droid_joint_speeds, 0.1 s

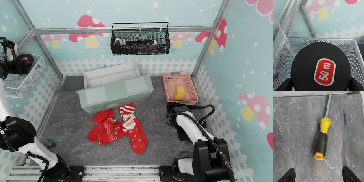R joints 7 76 46 -66 33 100, 186 -373 107, -3 -55 -83, -100 4 1, 65. L joints 32 103 124 -52 24 28, 446 514 405, 86 9 -50, -1 -98 -20, 75. Camera -120 -78 881, 62 0 -78, 0 -100 0

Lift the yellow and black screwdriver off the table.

[0.00, -0.01, -0.01, -0.01, 0.04, 0.02, 0.31, 0.00, 0.05, 0.08, -0.05, -0.02, 0.00, 0.34]
